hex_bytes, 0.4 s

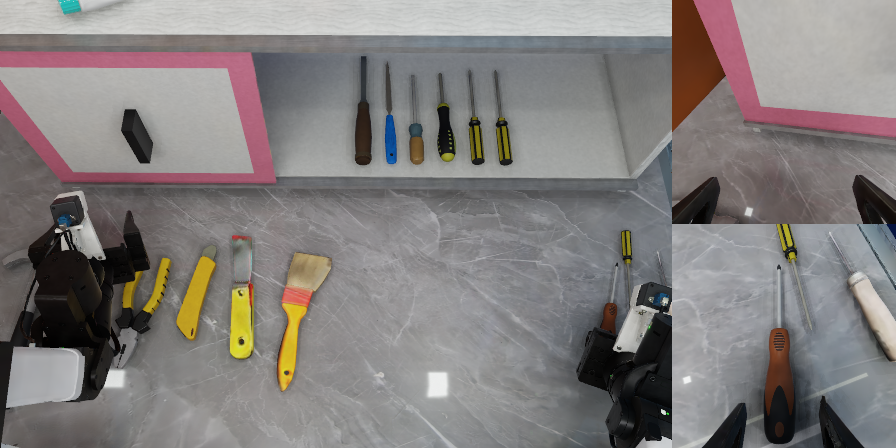R 375 850 205, 22 79 57, 94 -1 -35, 53. L -347 795 364, -21 34 92, 98 7 20, 96. Camera 879, -1 91 42, 100 1 0

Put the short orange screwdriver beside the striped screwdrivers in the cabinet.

7B47FD8627F78017FE706800800800800800800000
